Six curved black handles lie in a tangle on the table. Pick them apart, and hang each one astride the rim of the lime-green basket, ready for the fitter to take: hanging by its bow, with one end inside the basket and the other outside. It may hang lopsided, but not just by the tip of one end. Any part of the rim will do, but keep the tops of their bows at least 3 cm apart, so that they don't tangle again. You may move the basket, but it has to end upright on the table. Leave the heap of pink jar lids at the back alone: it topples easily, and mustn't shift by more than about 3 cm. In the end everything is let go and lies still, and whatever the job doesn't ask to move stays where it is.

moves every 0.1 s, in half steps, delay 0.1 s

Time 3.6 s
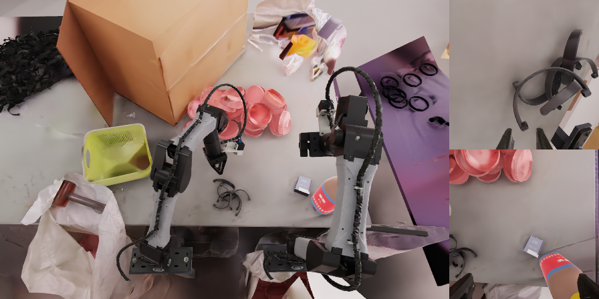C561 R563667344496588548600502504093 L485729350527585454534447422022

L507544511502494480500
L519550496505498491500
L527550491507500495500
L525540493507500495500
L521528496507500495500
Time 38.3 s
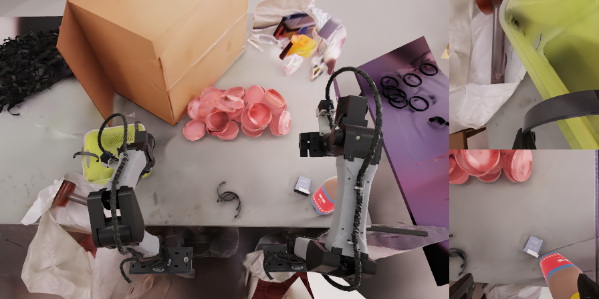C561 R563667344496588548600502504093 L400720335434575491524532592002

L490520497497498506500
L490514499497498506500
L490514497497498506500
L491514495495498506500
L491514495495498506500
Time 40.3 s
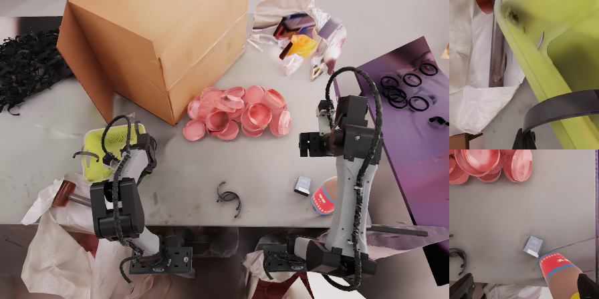C561 R563667344496588548600502504093 L398723336432572488522535591014

L501492510504500498512
L502498504
hold
hold
hold
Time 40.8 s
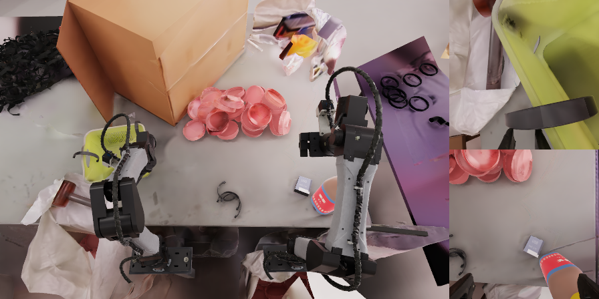C561 R563667344496588548600502504093 L398722337432572489521534591020

hold
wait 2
L510488485496500498500
L516476470492498497500
L532464463488506497500
L548454465487514494500
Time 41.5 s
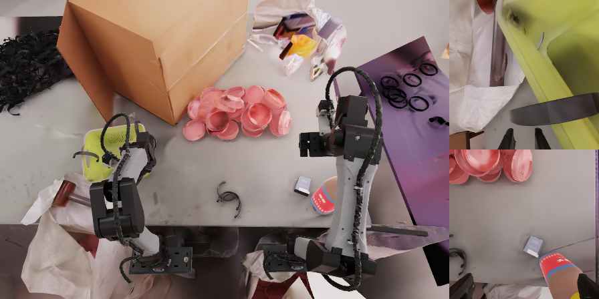C561 R563667344496588548600502504093 L399721334433573486521537590020

L574460472479532492500
L587470476469546488500
L605482476459560485500
L616486475453568485500
L626486476449574484500
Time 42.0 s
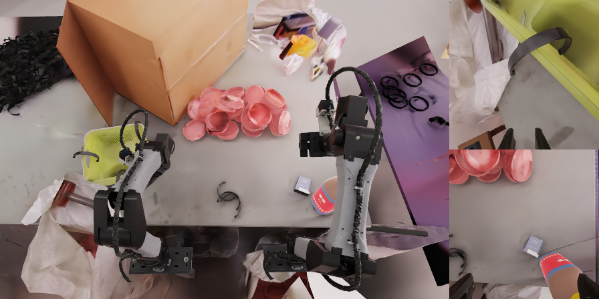C561 R563667344496588548600502504093 L418716333435576495550548572020

L629486477449578484500
L629490479447580484500
L629496479445580486500
L629502479441582487500
L629504477441582487500
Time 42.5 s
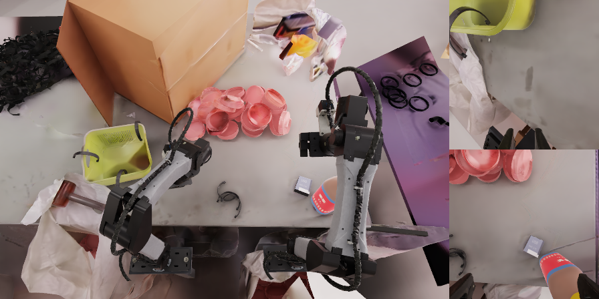C561 R563667344496588548600502504093 L446714332444582507582554521020

L628504476441584489500
L628504476441584489500
L628504476441586489500
L626506474441586489500
L626508474443588489500
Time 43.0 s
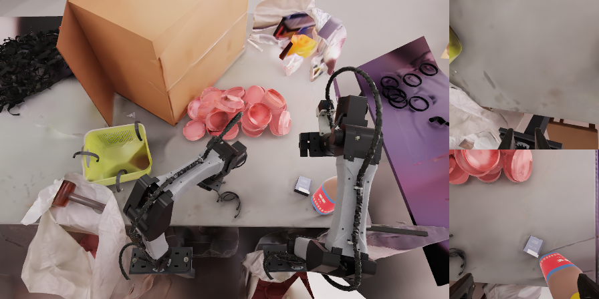C561 R563667344496588548600502504093 L474714332457590508581543460020

L626512474445588490500
L623522482451582490500
L618530487457576489500
L576548491467560490500
L535560492475546493500
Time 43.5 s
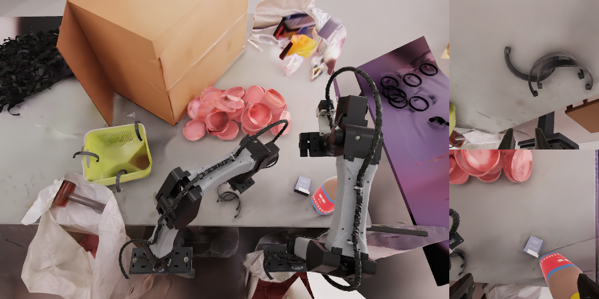C561 R563667344496588548600502504093 L499718332468595504554522418020

L497554488482526500500
L481548486487512505500
L485532488493504505500
L491522491496502504500
L496512496
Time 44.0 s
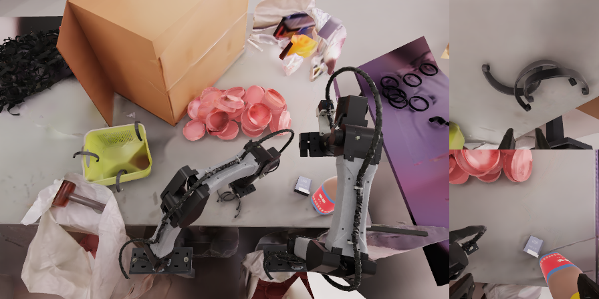C561 R563667344496588548600502504093 L498725330467595502545517412020

L495510493
L495510493
L493510493
L495508493
L496506496
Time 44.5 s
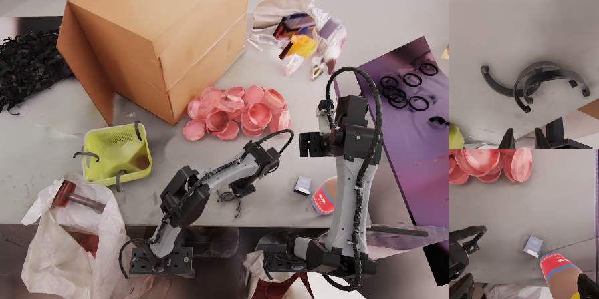C561 R563667344496588548600502504093 L498726329467594501545517412020

L498504498
hold
hold
L506526505507500495500
L513550510513500489500
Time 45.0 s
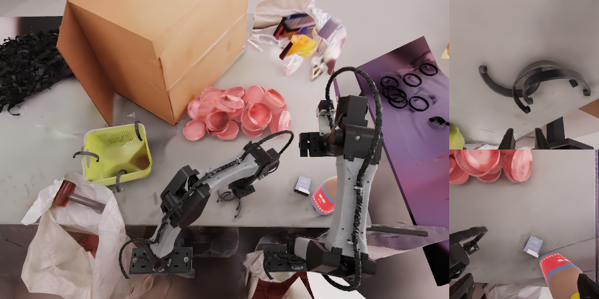C561 R563667344496588548600502504093 L498727329467594501544517412020

L503560506511500491500
L499550510511500493500
L497532512509500495500
L495522511506500497500
L495510511506500497500
